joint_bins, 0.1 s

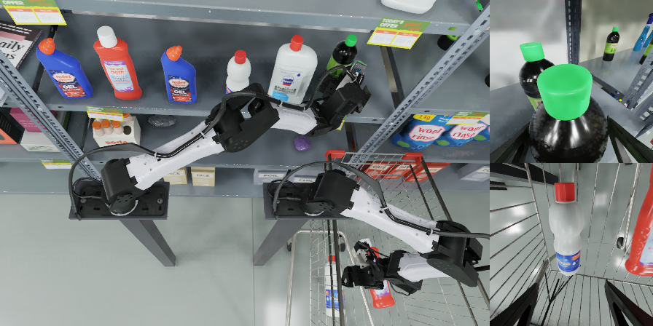R joints -117 181 84 0 13 -114, -163 -466 -677, -14 21 -97, -5 -98 -20, 80. L joints -67 164 125 24 -36 -9, 367 -381 -274, 85 -49 -20, -50 -87 -1, 91. Camera -253 10 476, 42 -9 -90, -2 -100 9

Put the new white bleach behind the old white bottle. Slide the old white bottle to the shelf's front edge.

128 128 128 128 128 128 222 128 128 127 130 128 128 255
